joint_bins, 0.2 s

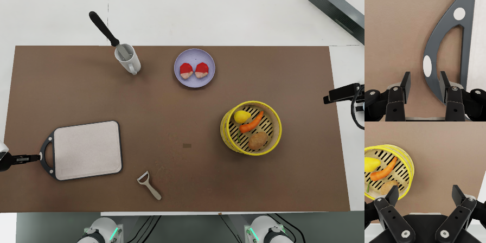R joints -6 3 1 -91 0 93 -4, 568 -446 307, -1 -1 -100, 1 -100 1, 88. L joints 15 -6 13 -142 3 136 25, 388 655 45, -2 1 -100, 7 -100 -1, 42. Camera 459 6 746, 12 0 -99, -1 -100 0

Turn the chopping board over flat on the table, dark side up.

128 128 128 128 128 128 128 255 129 128 127 128 128 128 128 123
